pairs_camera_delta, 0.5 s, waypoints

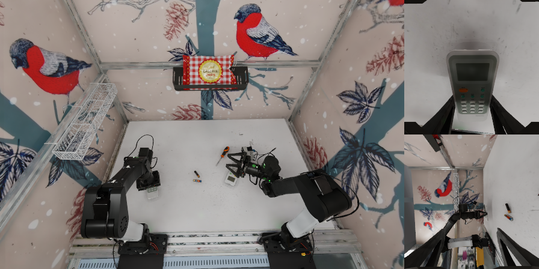R 127 126 817, -92 -28 26, 1 65 76, 86. L -252 258 867, -1 59 81, 96 -21 16, 55. Camera 875, 0 -64 -77

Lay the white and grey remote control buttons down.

R: grip=+1 | L: position x=+35 y=-27 z=-20 rotation rx=+16.0 ry=+5.4 rz=+18.6 grip=-16
